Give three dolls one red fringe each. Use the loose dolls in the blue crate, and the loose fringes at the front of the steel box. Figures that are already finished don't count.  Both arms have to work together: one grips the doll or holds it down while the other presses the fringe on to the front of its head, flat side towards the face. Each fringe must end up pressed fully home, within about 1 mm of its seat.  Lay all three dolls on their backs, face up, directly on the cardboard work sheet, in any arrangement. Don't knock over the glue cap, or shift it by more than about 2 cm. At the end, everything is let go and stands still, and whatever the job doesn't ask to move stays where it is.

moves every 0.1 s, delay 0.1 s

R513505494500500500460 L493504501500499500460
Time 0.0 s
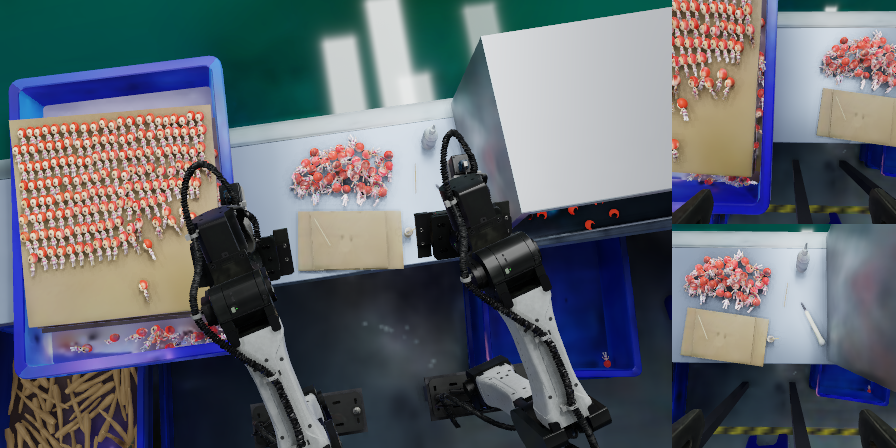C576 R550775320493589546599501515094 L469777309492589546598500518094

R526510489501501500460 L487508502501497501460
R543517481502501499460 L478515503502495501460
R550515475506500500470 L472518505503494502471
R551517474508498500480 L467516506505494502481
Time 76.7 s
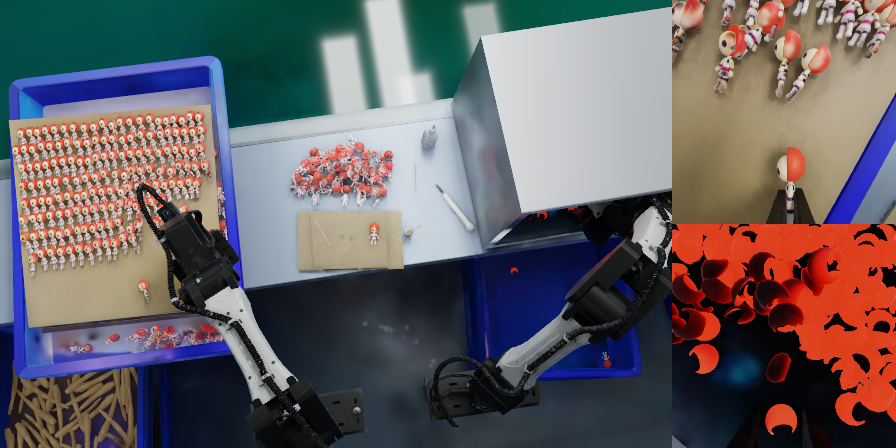C576 R622849345458581541570501571026 L443822315476590537580496560005

L493481510507500504497
L493480511507500504497
L493480511507501504497
L493482510506500504497
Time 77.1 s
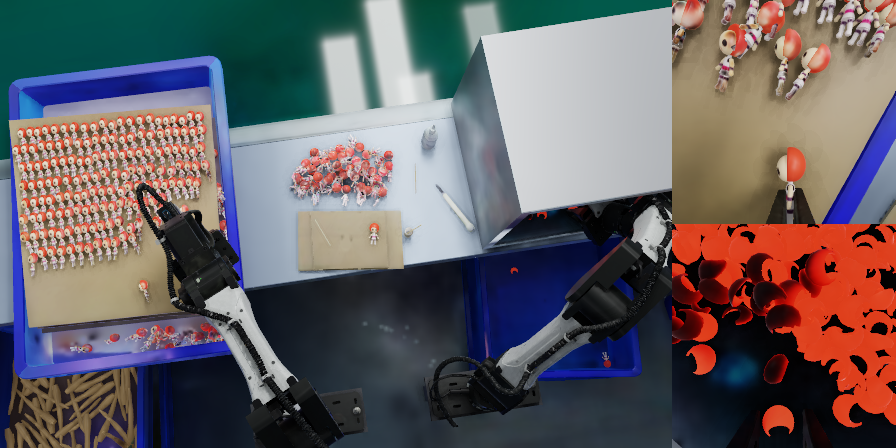C576 R622849345458581541570500571026 L443820316476589538580496560005

L495487507505500503497
L497492505504500503497
L497493504503500502497
L498494503503500502497
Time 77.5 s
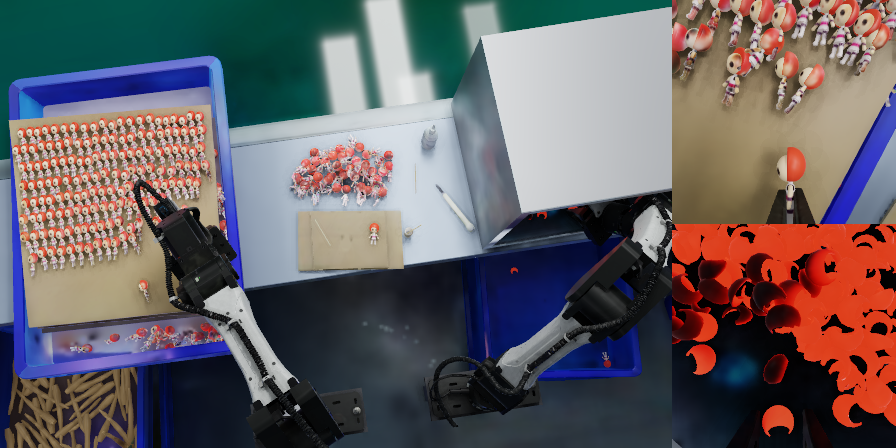C576 R622849345458581541570500571026 L442819317474588540580496560005

L499495502
L499496502
L499498501
hold
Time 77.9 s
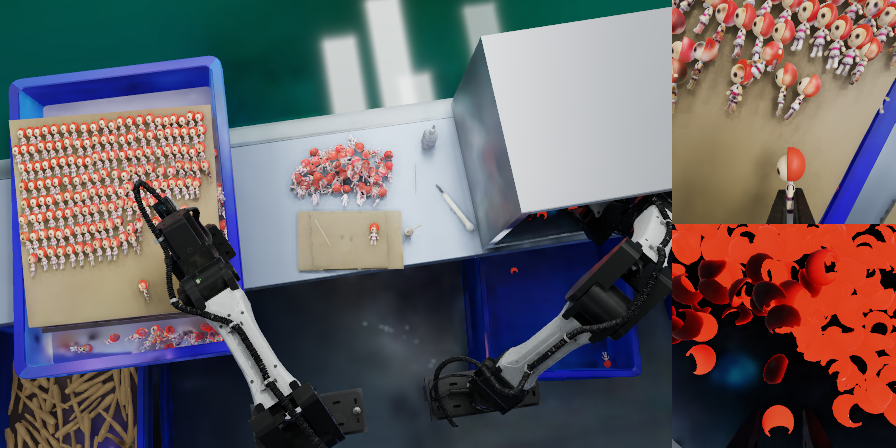C576 R622849345458581541570500571026 L442817318473587542580496560005

hold
hold
R500501499499501500495
R500501499499500500495
R500501499499500500495
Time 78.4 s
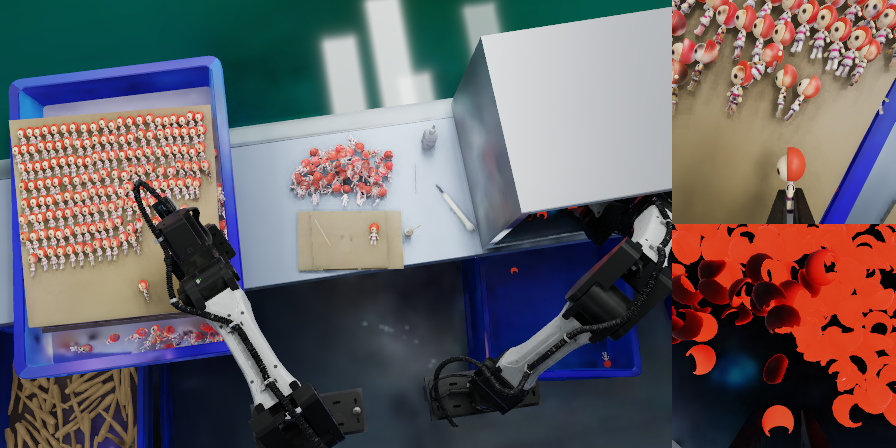C576 R622849345458581541570500571023 L442817318473587542580496560005

R500501499499500500495
R499501498499500500495
R499501498499500500495
R499501498499500500495
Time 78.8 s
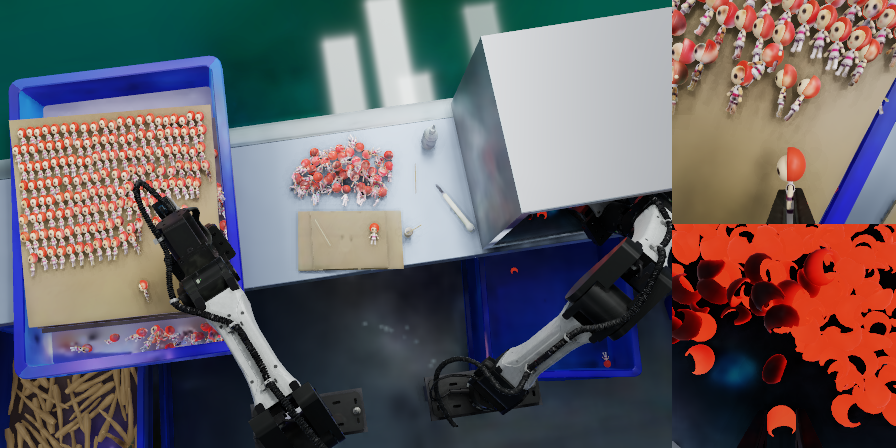C576 R622849345458581541570500571017 L442817318473587542580496560005

R499501498499500500495
R499501498499500500495
R500496499499500500509
R500491500
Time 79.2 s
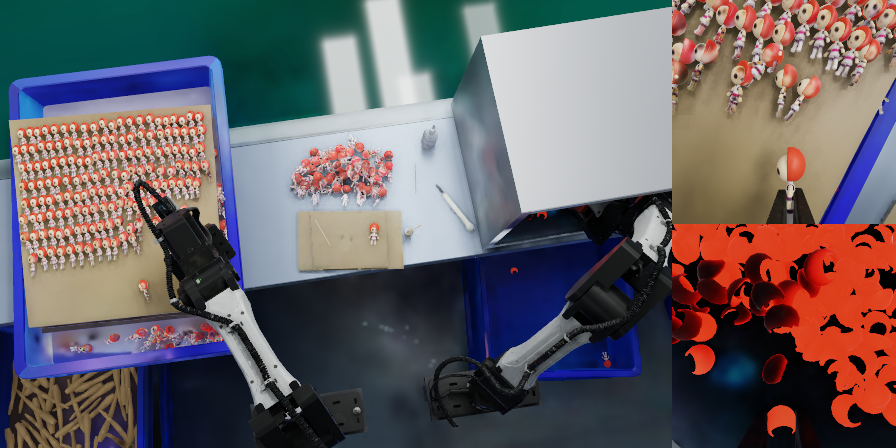C576 R622849345458581540570500571017 L442817318473587542580496560004

R500485496502500502500
R502479494505500504500
R503480496506501503500
R503480500507501502500
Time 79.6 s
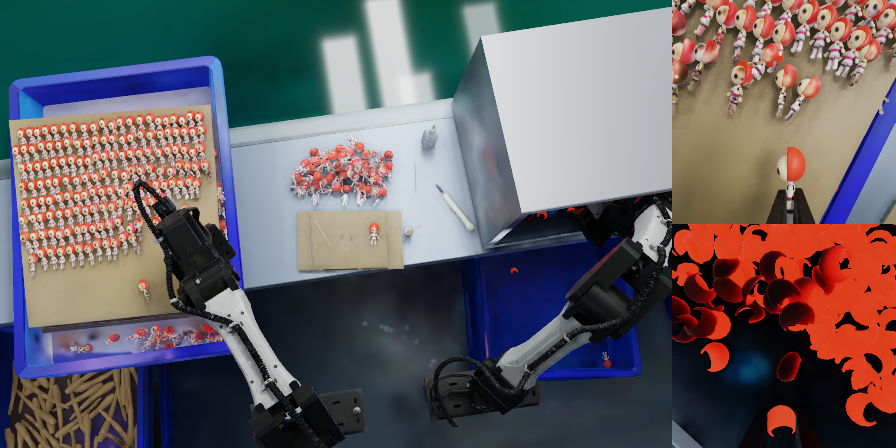C576 R621849343456582537570505572017 L441817318473587542580496560005

R503480505508500501500
R502480507508500501500
R502480507508500500500
R503480508508500500500
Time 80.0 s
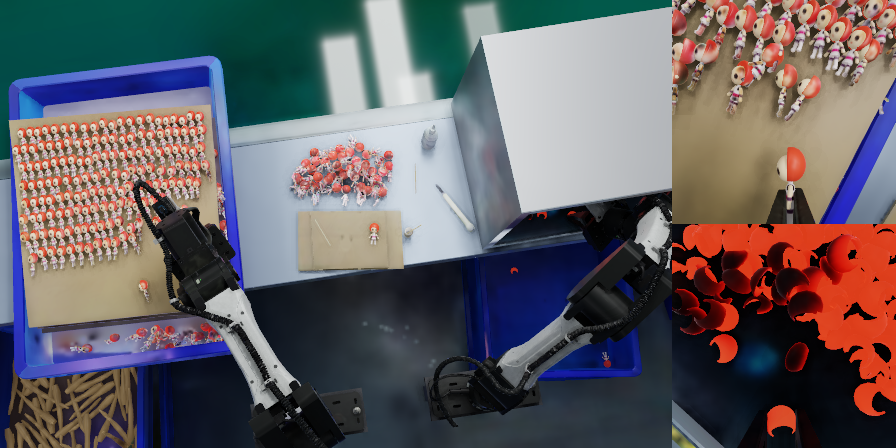C576 R621849342455581537570506571017 L441817318473587542580496560005

R504481507508500500500
R504483506507501499500
R504485506505500498500
R503489505504500498500
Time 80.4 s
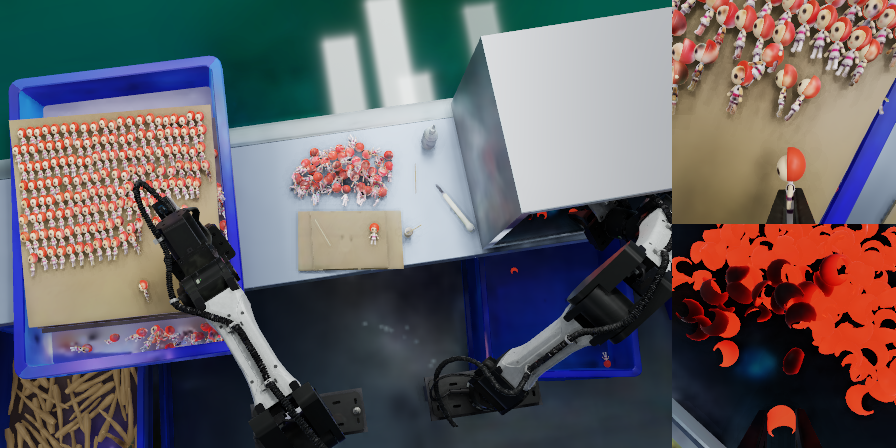C576 R621846342454579541570504571017 L441817318473587542580496560005

R502496503
hold
R501502501
R501502501
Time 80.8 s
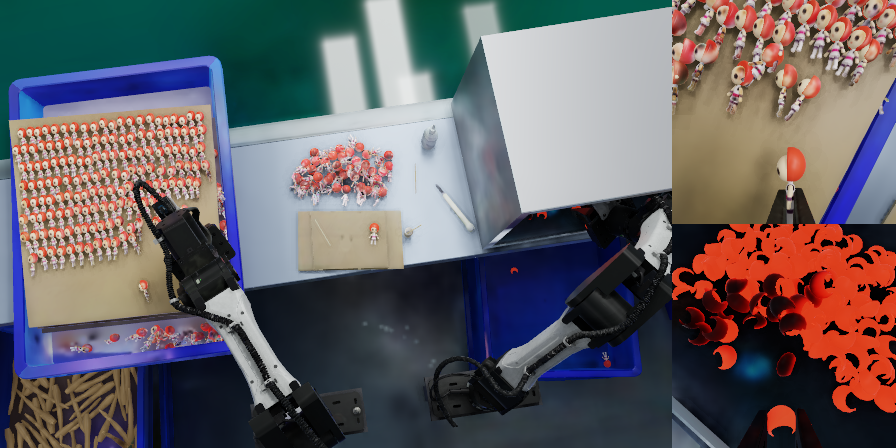C576 R622844343455578543570501571017 L441817318473587542580496560005

R501502501
R501502501
R501502500
R501502501
R501502501
R501502501
R501502500
R503497486501500501500 L510498499499503505497
R505493472503500503500 L520495498498506511497
R496482457504505505500 L529492497497509517497
R481471448503508506500 L533490494497511521497
R463460451502512505500 L527489493498510524497
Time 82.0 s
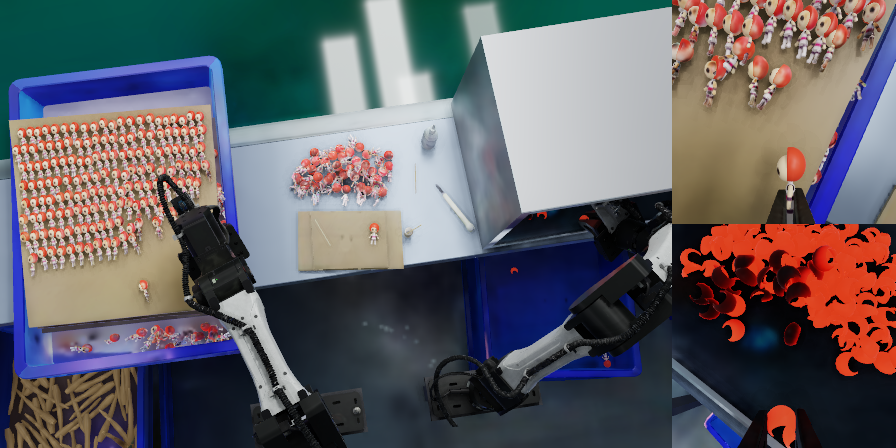C576 R625842335456577547573500568017 L449816319470585543585503553005

R456455458502514504500 L522491492498508525497
R450457462500518505500 L520493493498507526497
R451461465498521506500 L519493493498507526497
R450465467496524506500 L518493494499507526497
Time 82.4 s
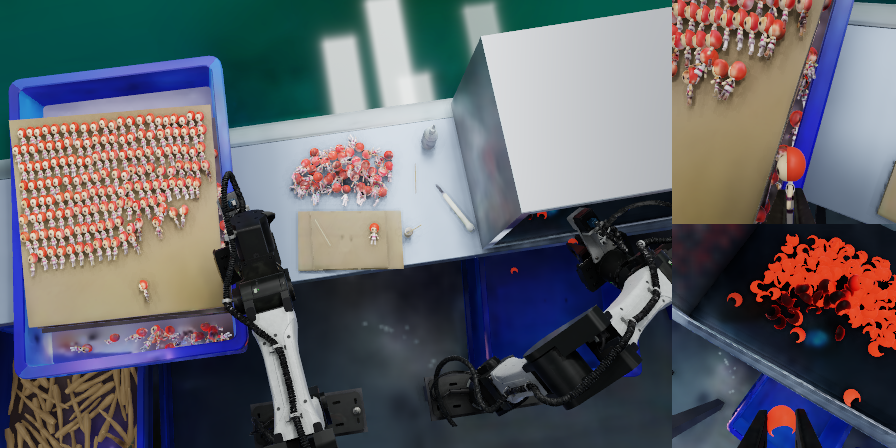C576 R612827321465575556581494559017 L459814318460579546589522539005

R448468468494525507500 L516493494500507526497
R444472467492525508500 L516494494501507527497
R444476466491525508500 L516494494501507527497
R448481468489525509500 L516494495502506526497
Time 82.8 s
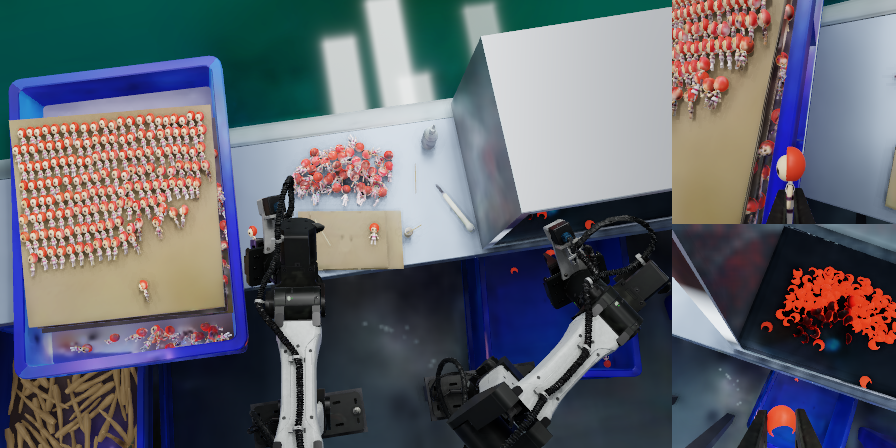C576 R594809312481573566591489540017 L470814318449569551586545524005

R453486470489525509500 L515494496502506525497
R462491477488524509500 L513494497503505525497
R472490484488524507500 L512495497503505524497
R481487497490526506500 L512496498504505524497
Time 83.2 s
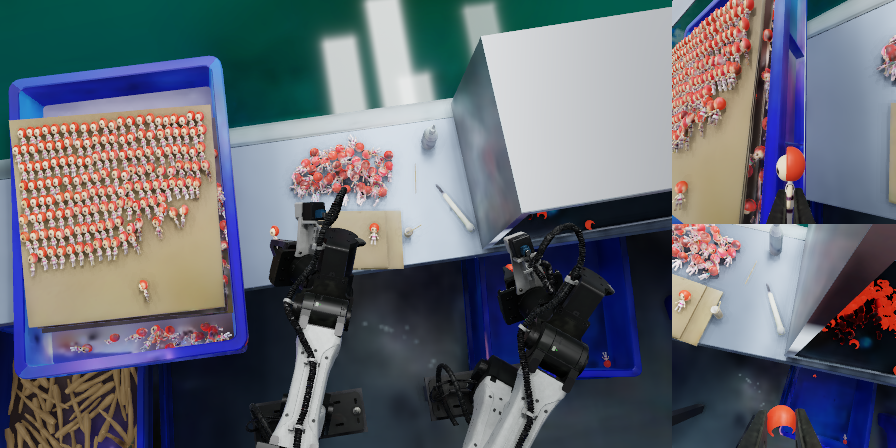C576 R576802305483574565594494532017 L477814318444560557578561514005

R487484507492527504500 L513498498504505523497
R487484518494529502500 L514501500503505524497
R486485526495531501500 L515503501503506524497
R479488534496533499500 L515505503503506525497
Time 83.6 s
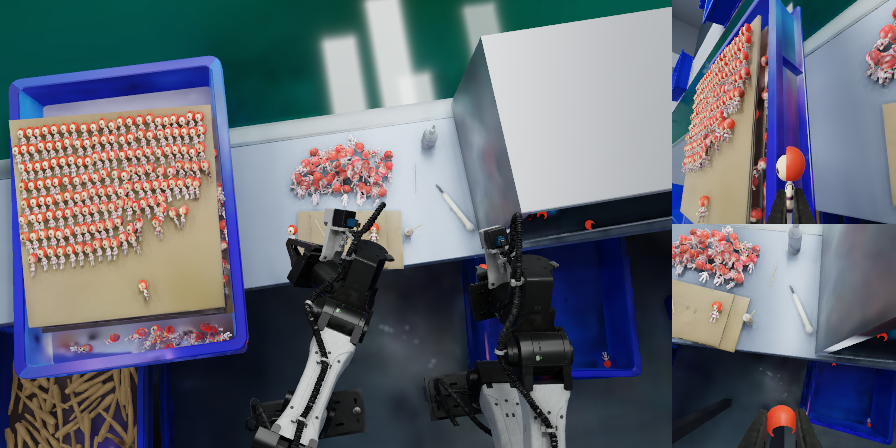C576 R564797305484579559597501524017 L483815319440548564566575506005

R473488538498535498500 L516505504503507525497
R466489539501537498500 L517504506503507525497
R462491539504537498500 L518503507504508524497
R460496536505537498500 L519501507504508523497
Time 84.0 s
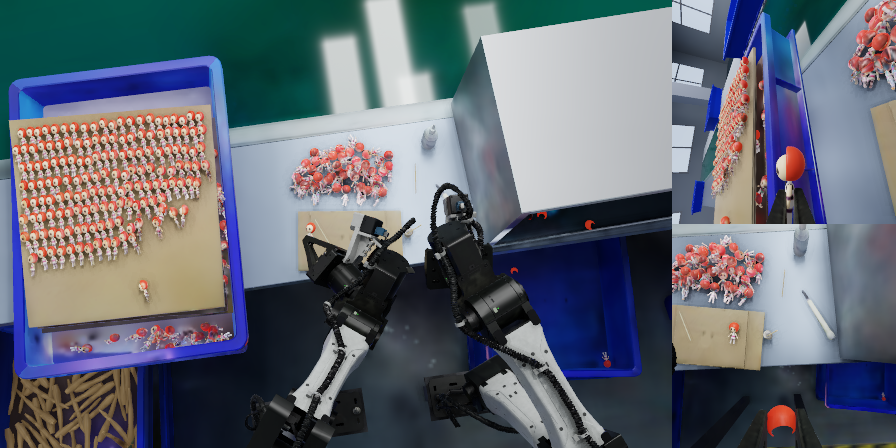C576 R548795314496585553600501506017 L490819322440536571548588496005

R459498534506536498500 L519500508504508522497
R459503532506534498500 L520495509505507520497
R460509530506531498500 L519492510505507519497
R466514526505528497500 L517488510506506517497
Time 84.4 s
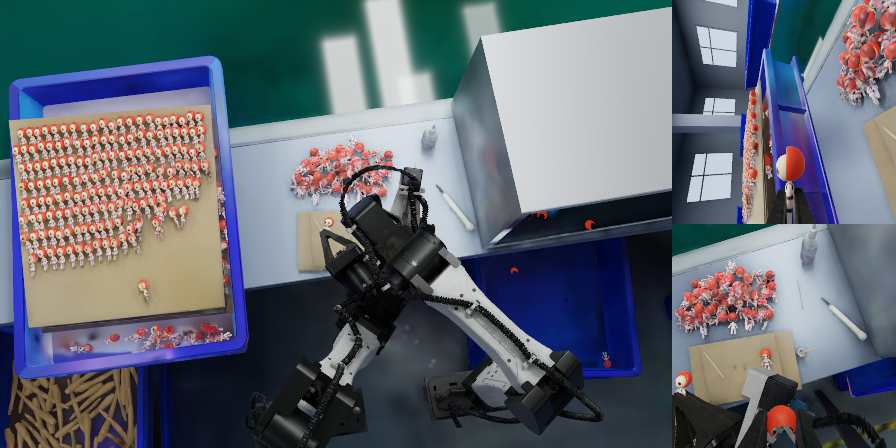C576 R528797324509586551598502480017 L498822326443524579527596490005

R470516523504525496500 L514486509506505515497
R476516519504521496500 L511486507506503512497
R480516516504518495500 L509486505506502510497
R487514512503515494500 L507489503505502508497
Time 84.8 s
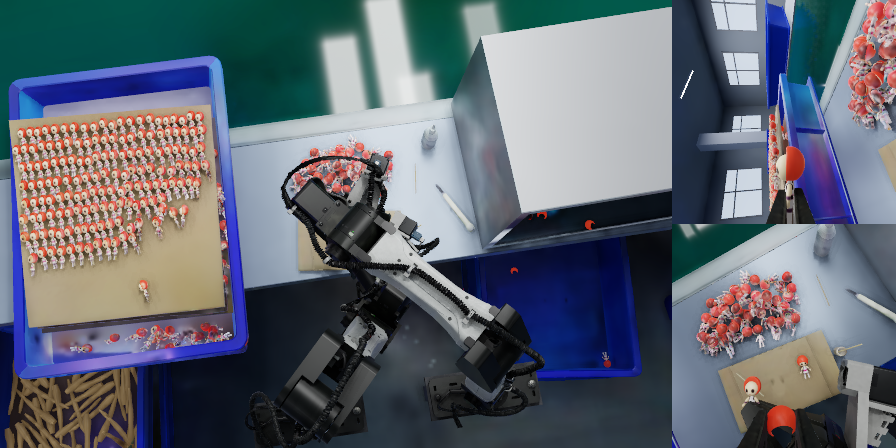C576 R514802331516587547592504461017 L503820332447514584511599490005

R491512511503513494500 L506490503505502507497
R497510509503510493500 L504491501505501504497
R501509507503508492500 L504493500504501503497
R504507505503506492500 L503494499504501501497
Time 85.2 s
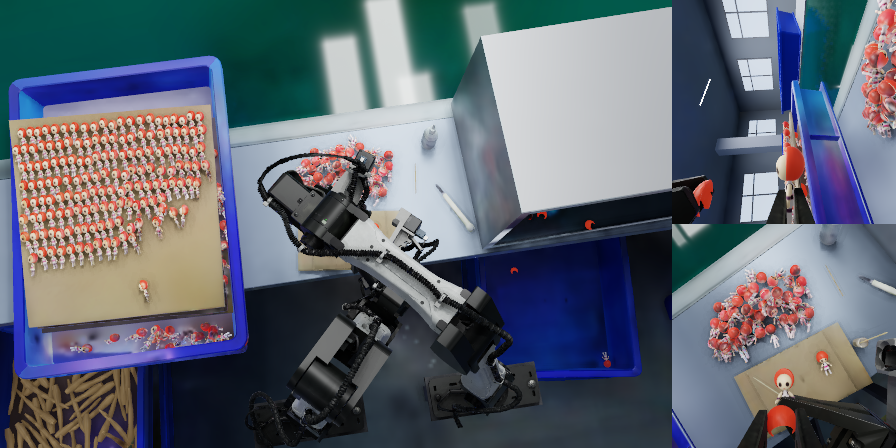C576 R507805333520587545588505452017 L505818334448507585502600492005

R506506504503504491500 L502496498503501500497
R508505504504503491500 L502497497
R508505504504503491500 L501499497
R507505504504503491500 L501499497
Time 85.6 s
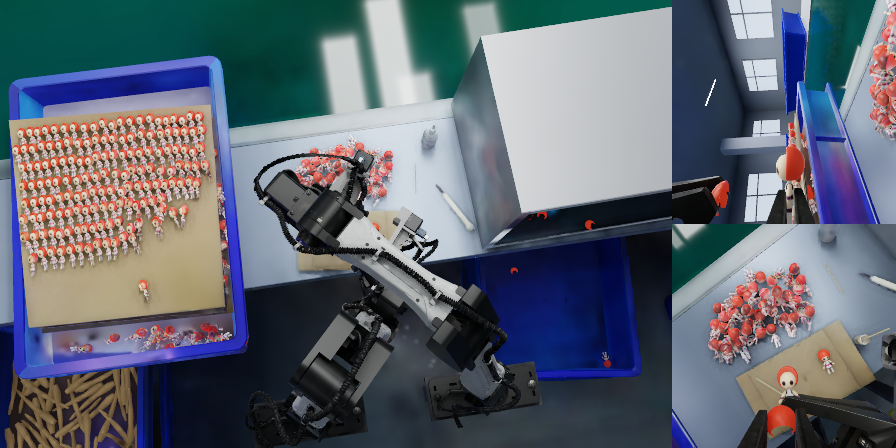C576 R507805333520587544587505451017 L505817334448506585501600494005

R508505504503502491500 L501500497
R507505504503502492500 L501501497
R506501504503501495500 L501502497
R504499503502501497500 L501503497
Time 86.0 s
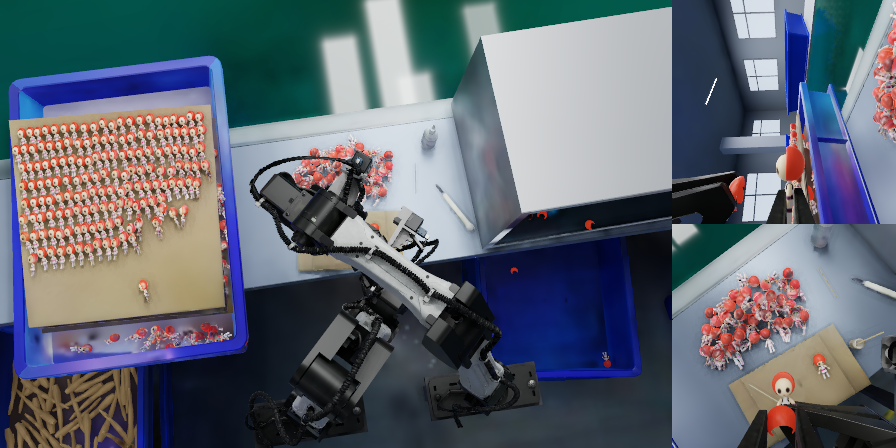C576 R508807334526585545586501449017 L505816334448505586502600496005

R502499501 L500503497
L499503498
L499502499
hold
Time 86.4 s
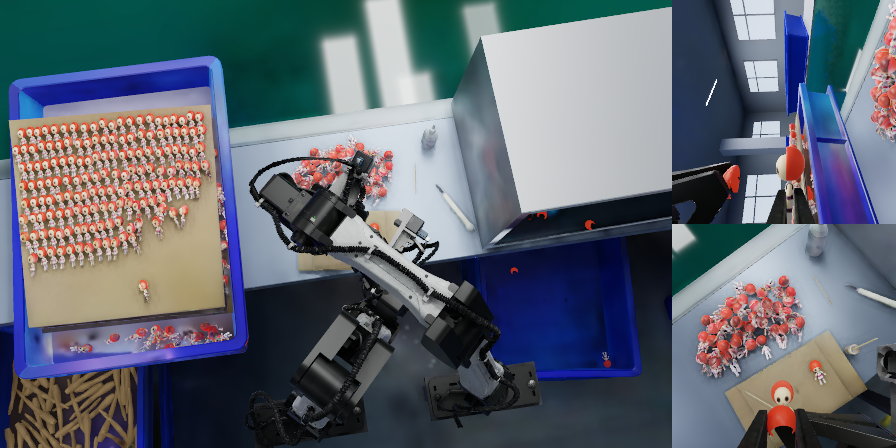C576 R509806334528584547586500449017 L506817334449505586502600495005

hold
L498499498
R499500500500501501500 L497496497
R500501500 L497494496
R500501500500502501500 L497490496
L497489496
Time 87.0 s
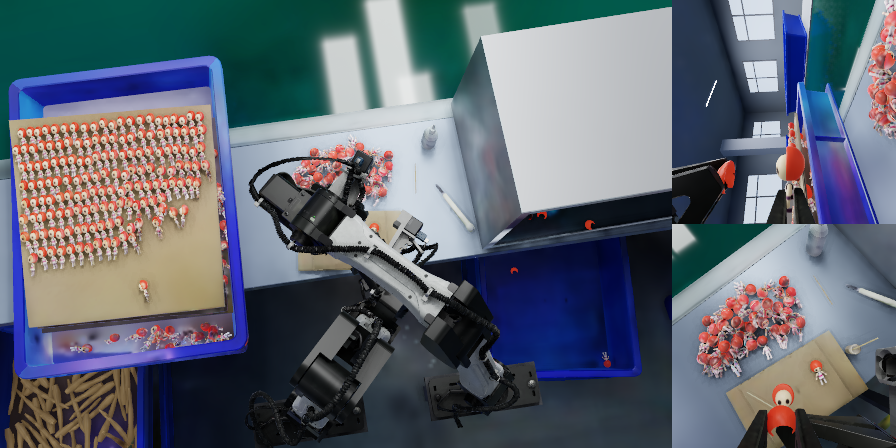C576 R509806334528584547585500448017 L505817333449505586501600494005

L497488496
L497490496
L497492497
L498493497
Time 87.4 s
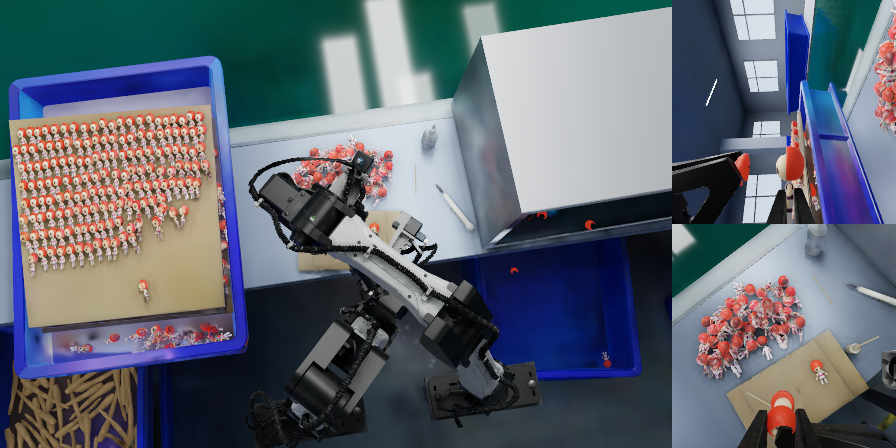C576 R509807334528584546585501447017 L505815332449505586502600495005

L498495498
L498495498
L498495498
L499494498
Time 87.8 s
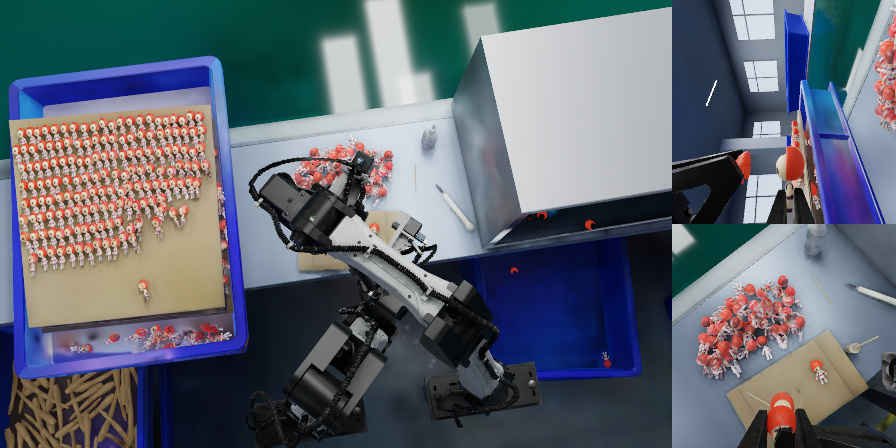C576 R509806334528584546585501447017 L504815332449505586501600495005

L499495499
L499498499
L499500500
hold
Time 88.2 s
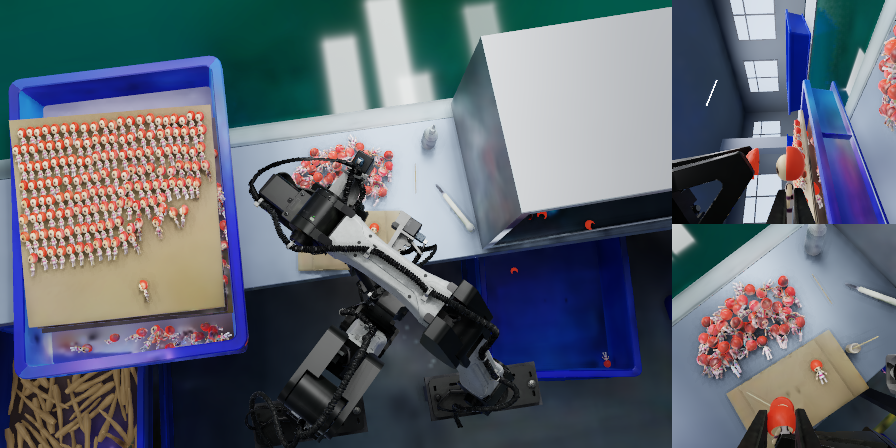C576 R509806334528584546585501447017 L504814332449505586501600495005

hold
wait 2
L500497500
L500496500
L500495500
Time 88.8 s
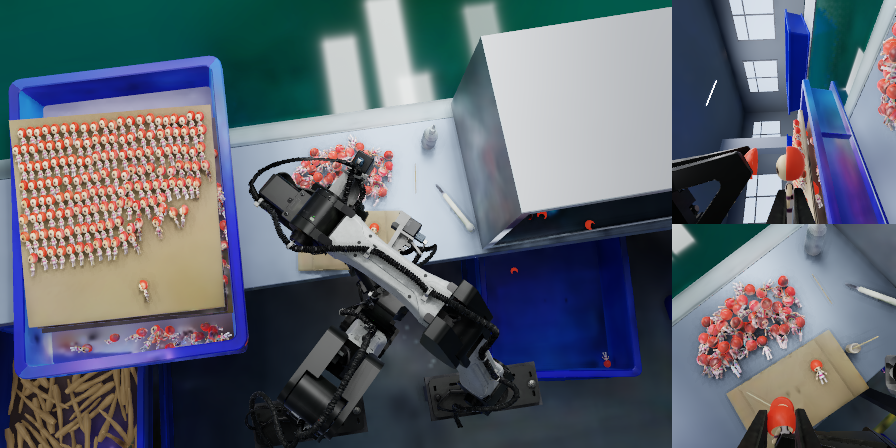C576 R509806334528584546585501447017 L504814332449505586501600495005

L500495501
L500495501
L501495501
L501494501
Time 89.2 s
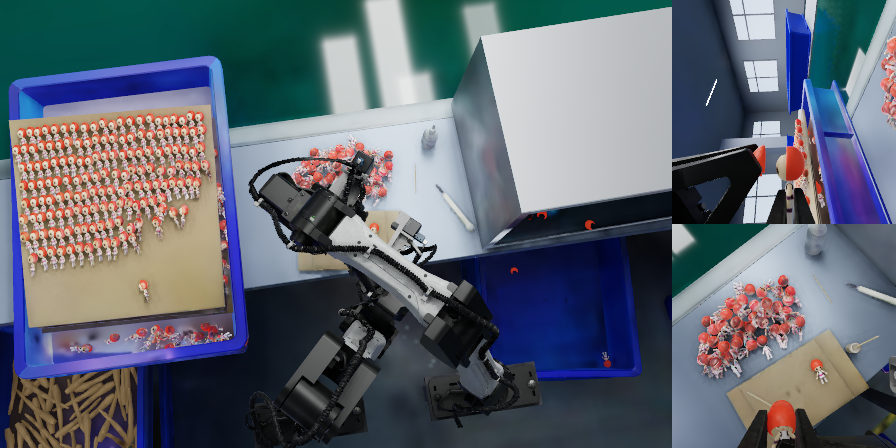C576 R508806334528584546585501447017 L504813331449505586501600495005

L501493502
L501493502
L502492503
L502491503
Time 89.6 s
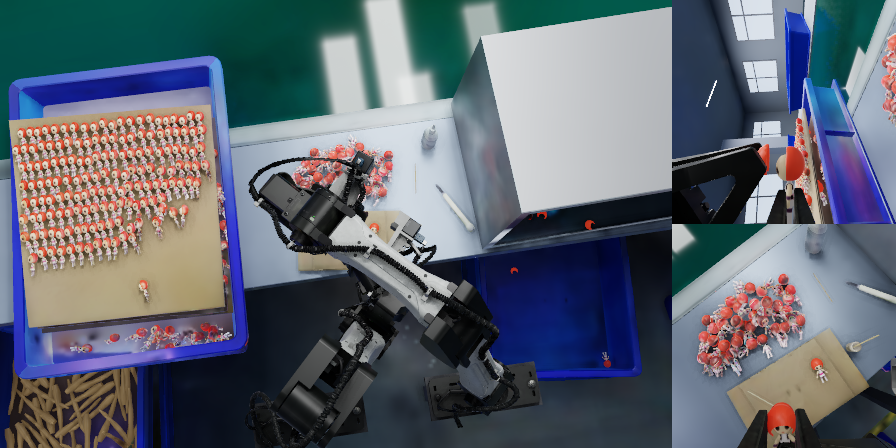C576 R508807334528584546585501447017 L504812331449506586500600493005

L502490503
L502489504502499498497
L503488504503499498497
L503488504503499497497
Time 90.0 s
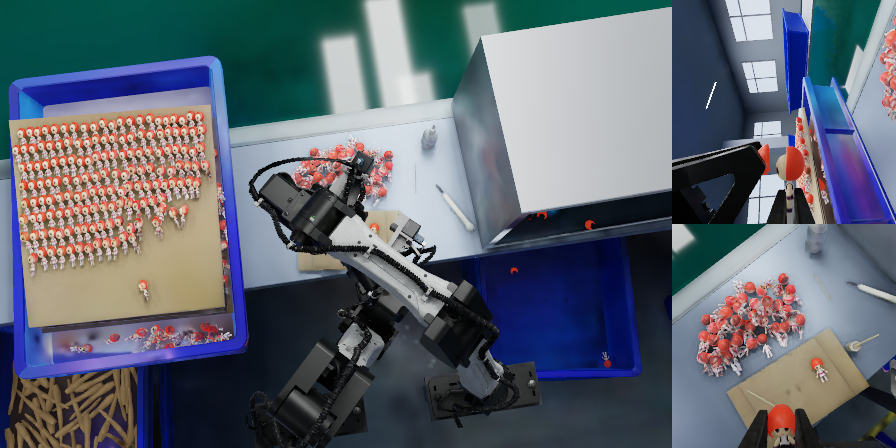C576 R508807334528584546585501447017 L503812331449507586499600491005

L503488504504499497497
L503488504504499497497
L502489504504499497497
L502489504504499497497
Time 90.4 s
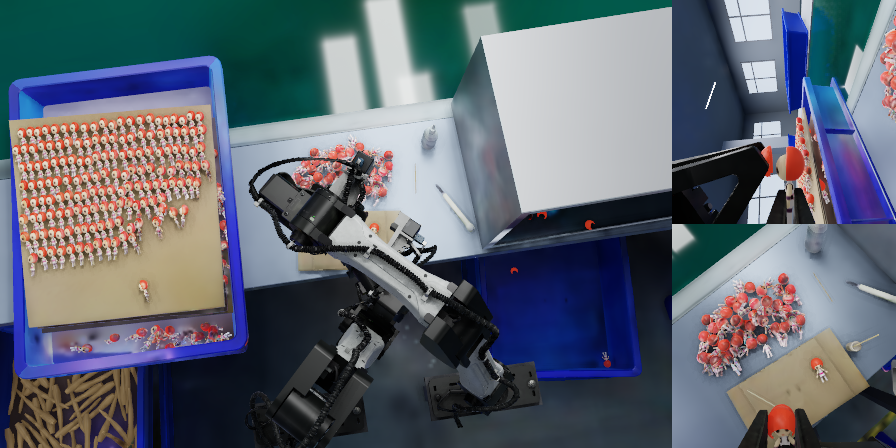C576 R508807334528584546585501447017 L504812331449507586499600491005

L502490504504499497497
L502492504503499498497
L501494502
L500497501
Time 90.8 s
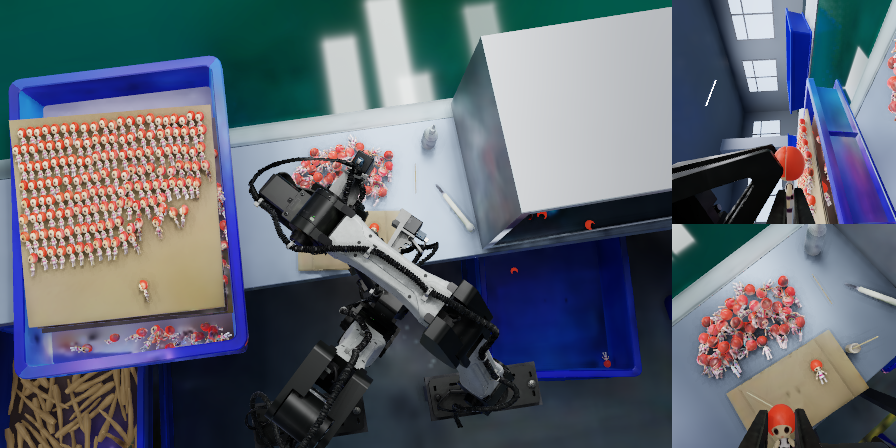C576 R509806334528584546585501447017 L504810331449506586501600494005

L500498501
L500498501
L500498501
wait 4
L500499500501500500514
L500499500501500500510
L500500499501500500512
R499503497 L501500499
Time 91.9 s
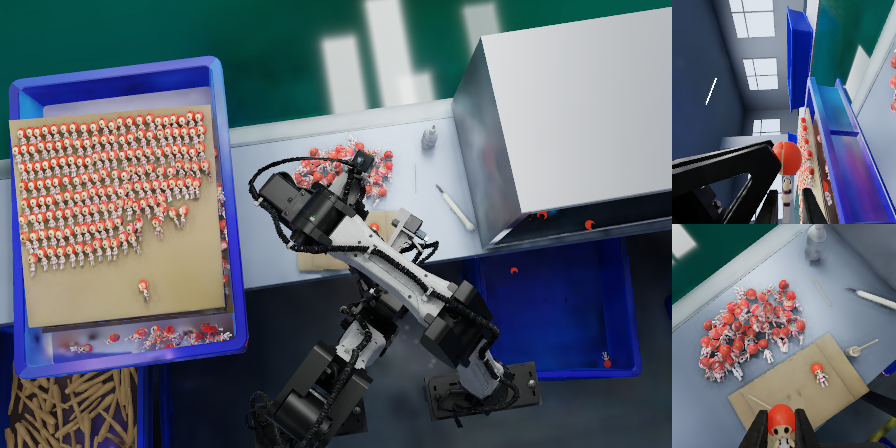C576 R509806335529583548585501447017 L504809331448506585501600494015

R499504497 L500500493501501499507
R499504496 L499500487501501499505
R499504496 L496499474501501499507
R499504497 L493498463
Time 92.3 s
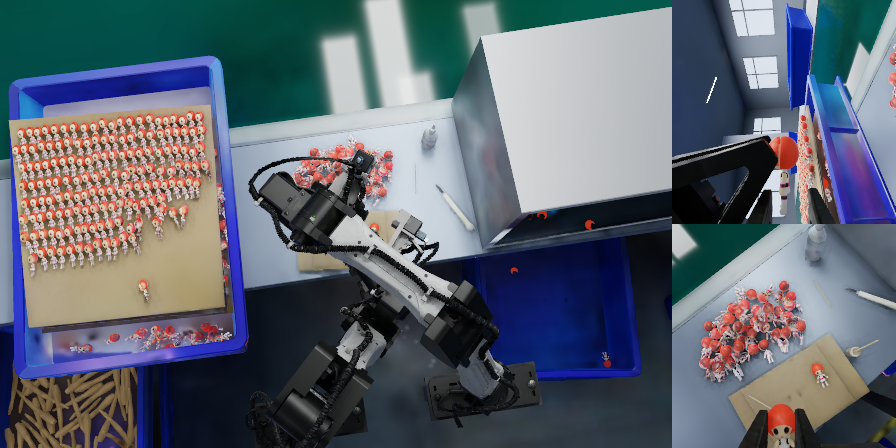C576 R508806335528584547585501447017 L504809329447505585501600494024

R503504506499498500500 L477502466502499493500
R506503515501496499500 L463510475501496488500
R507503523502494499500 L452519482499493483500
R507501530504493499500 L448525485498493481500
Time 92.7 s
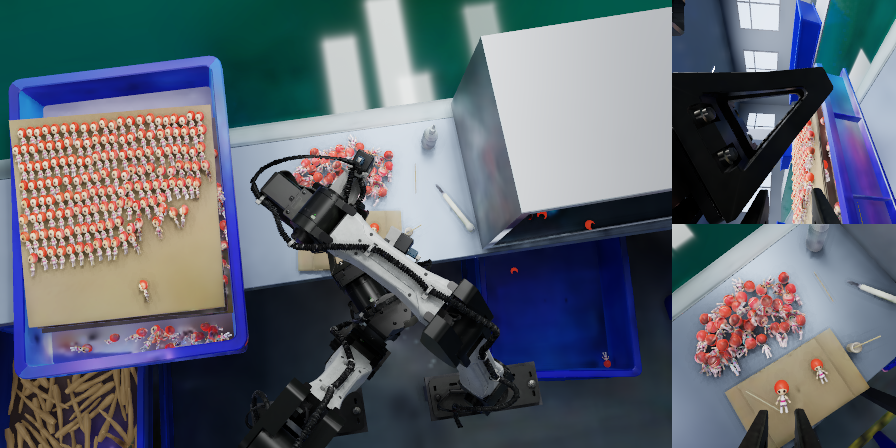C576 R509808335528585544586499448016 L497804321445504583512599503026

R505497532506492500500 L451534484494495481500
R503496532508491500500 L455542484489497481500
R510499525507491496500 L450541481488493480500
R517499520506492494500 L447539478487490479500
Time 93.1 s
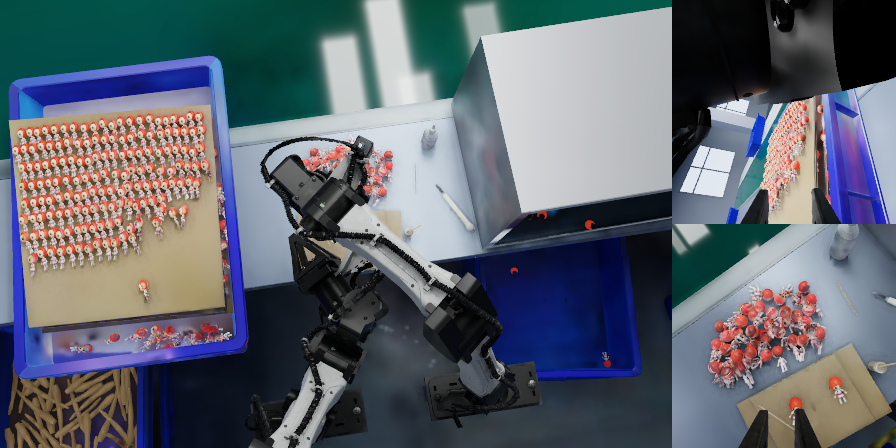C576 R508811343520585548589505454016 L483803319444512582536592512026

R519496514506492492500 L449535478486488478500
R508487516511492497500 L466528484487495476500
R499481514515492501500 L474524487488498474500
R497478512518492502500 L477523487488498473500
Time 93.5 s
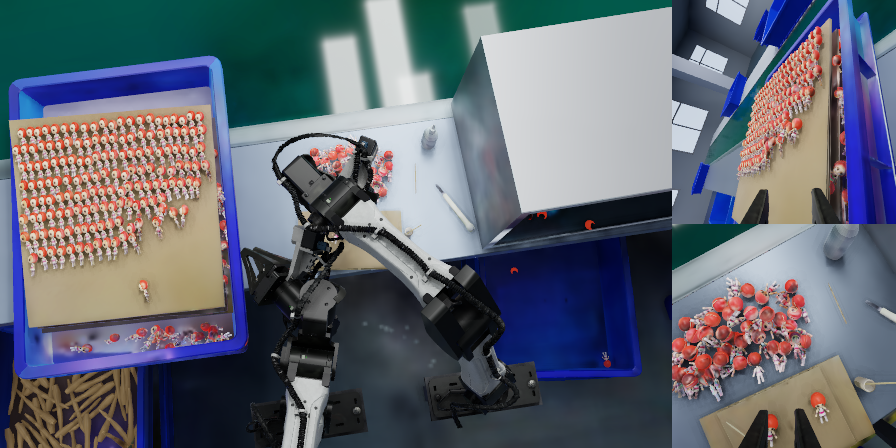C576 R513821343525586545592494461016 L462804312433527569554582520026

R495475510519493503500 L479523487488499471500
R493475509520493503500 L481522487489498470500
R489475506521493503500 L481523488489499469500
R488477504521493503500 L482525489490499468500
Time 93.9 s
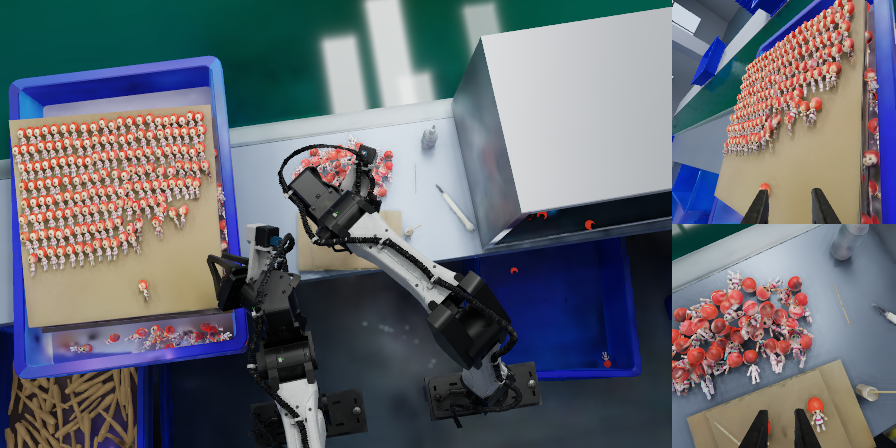C576 R514824340522584550594495468016 L450800309434542562568568527026

R488477504521493503500 L481527488490499466500
R488476505521493504500 L482527488492500465500
R489476505521493504500 L482526488494500465500
R489477505521493505500 L482525488496501465500
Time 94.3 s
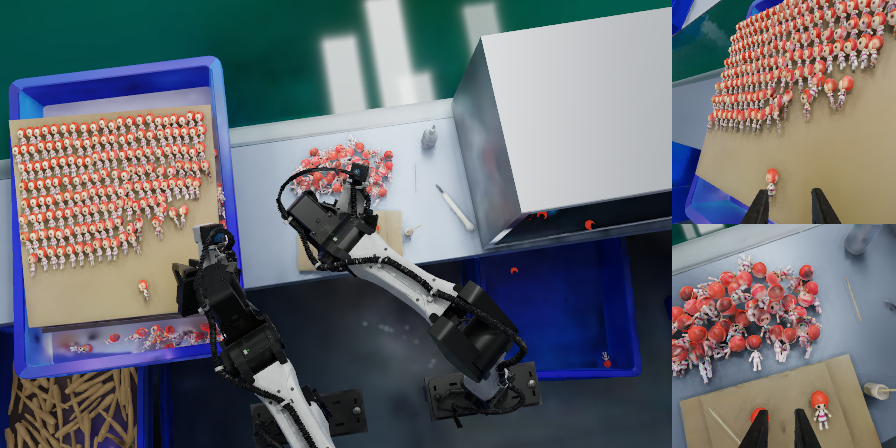C576 R512827336518581556597496475016 L437800305439558554579553532026

R489479506521493505500 L483526488497501464500
R489481507521494505500 L483527487498502464500
R489483510520495505500 L488529487499502465500
R489484511519496506500 L492531488500503466500
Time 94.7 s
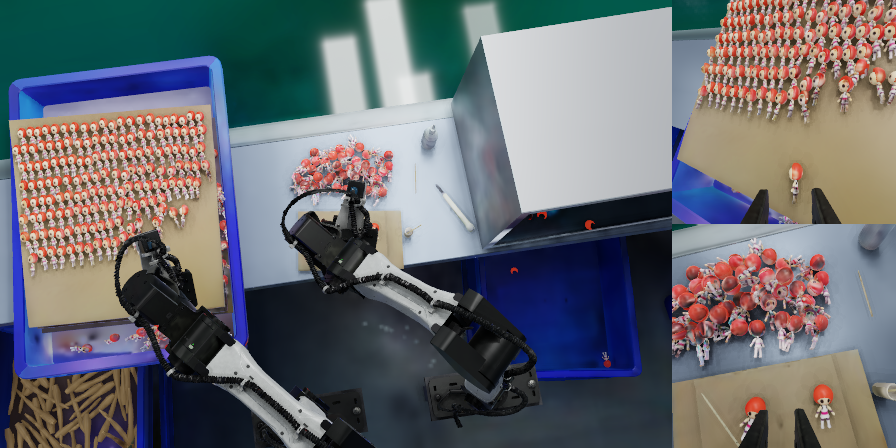C576 R512833332514577562598496483016 L422801301450571550586532540026

R490489513516500506500 L502535491500504469500
R491493514515503506500 L508537493500505473500
R490496516513506506500 L517539496500506478500
R492505514510508505500 L521538498500506483500
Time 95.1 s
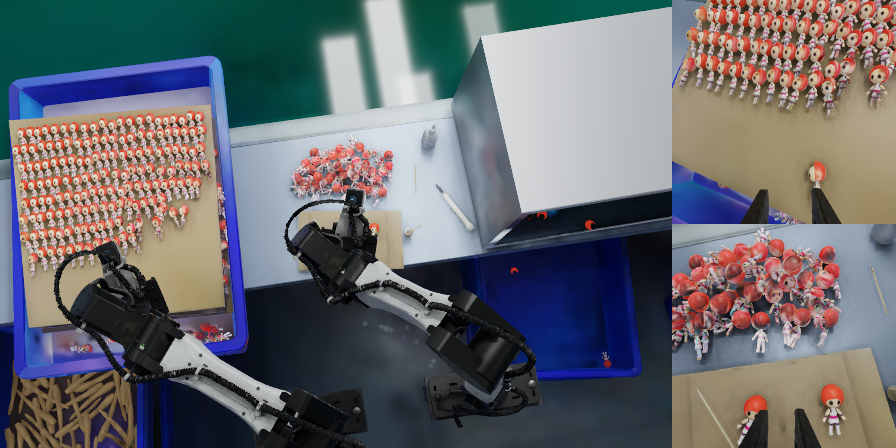C576 R511837331511574566599499485016 L414808297464579550589513543026

R494508513508509504500 L522534499500506486500
R495503512508509504500 L522536499500505487500
R493497513509508505500 L520531499500505489500
R492494514510507505500 L518527499500504489500
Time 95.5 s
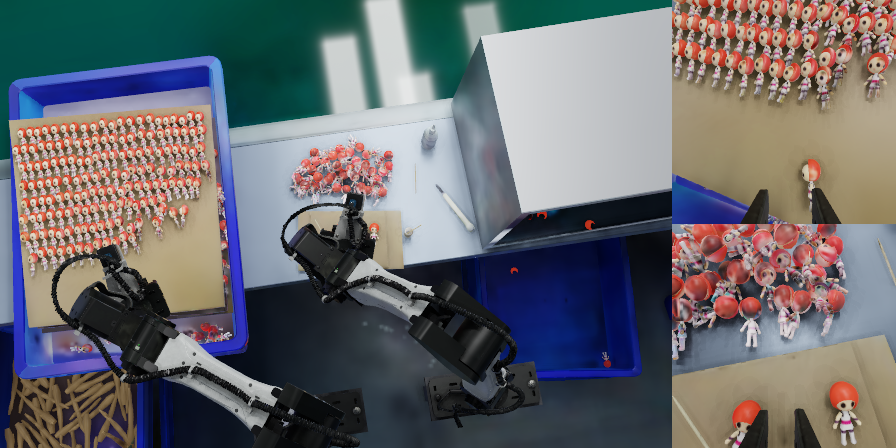C576 R512845331516576563598497479016 L416812297468580550590510542026

R491492515510506505500 L517523499500504490500
R490491515511506505500 L517522499500504490500
R490488516511505505500 L518523498500504489500
R490487516511505505500 L519523498499504489500
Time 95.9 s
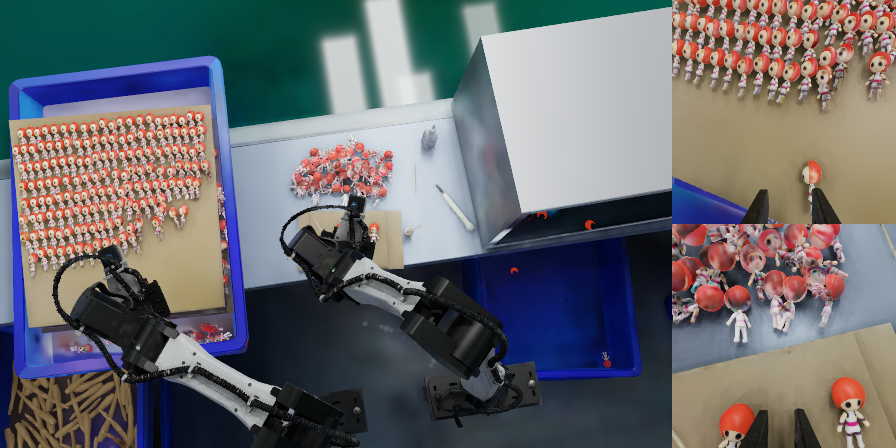C576 R512848331517577562597497476016 L416812297467580551590510542026

R490487515510504504500 L517520498499504490500
R490488515510504504500 L513514498499503492500
R490488514509503503500 L510508498499502494500
R491488513509503503500 L507505498499501496500
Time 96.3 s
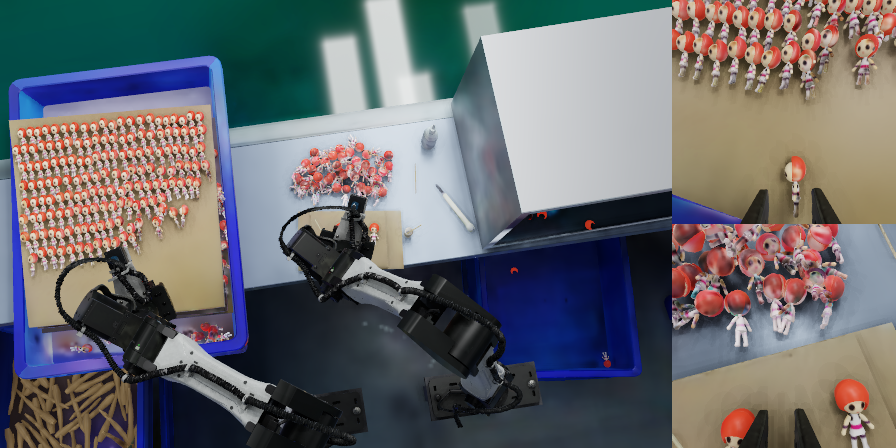C576 R512848331518576563597499474016 L419816297474582552592504539026

R491488513509502503500 L504503498
R491488512508502503500 L502502498
R491488512508502503500 L501501499
R492488511508502502500
